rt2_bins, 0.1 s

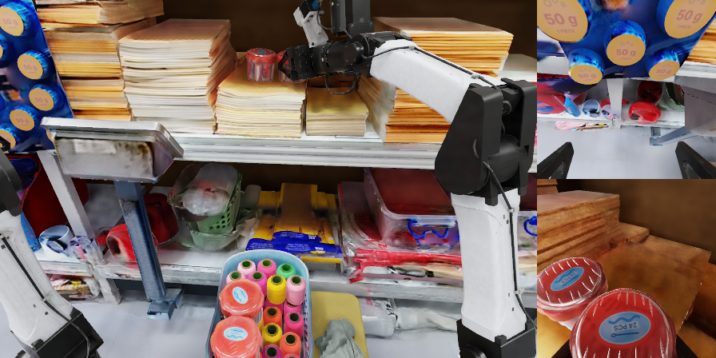R 522 -25 137, 77 58 -26, 60 -80 0, 67. L 278 577 40, 83 -4 -56, -1 -100 6, 95. Camera -246 -4 305, 84 5 -53, 5 -100 -2

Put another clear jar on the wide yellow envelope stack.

0 127 128 129 128 128 130 43 128 128 128 128 128 128 0
